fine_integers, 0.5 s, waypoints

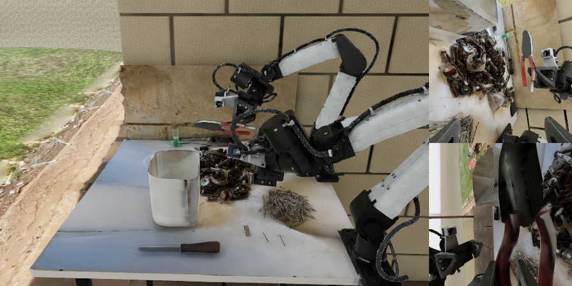R 302 -157 187, 46 77 -43, 0 -49 -87, 21. L 254 73 179, 45 -83 -34, -13 -43 89, 85. Camera 316 879 546, 4 -92 -38, -100 -5 0
30172,-15701,18715,-20336,2993,-4981,2094,25421,7346,17916,19454,1712,5487,8521

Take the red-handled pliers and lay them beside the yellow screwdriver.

29845,-9291,23811,-16672,2370,-4884,0,25672,2360,21670,16027,1714,5294,9106
